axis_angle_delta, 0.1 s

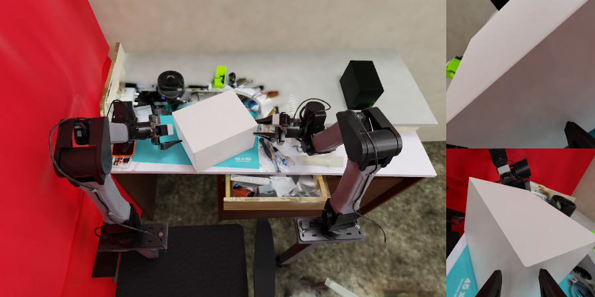R 316 -99 123, 14 99 -6, 94 -11 33, 38. L 347 178 91, 28 -92 -29, -80 -5 -60, 92. Camera -191 45 861, 50 -3 -86, -4 -100 1

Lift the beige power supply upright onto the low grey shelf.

right position: -0.3 0.0 -0.6; rotation: 0.97 0.07 -0.22 3.3; gripper: 3.7
left position: 0.3 -0.1 -0.6; rotation: -0.18 -0.93 -0.33 5.4; gripper: 9.1
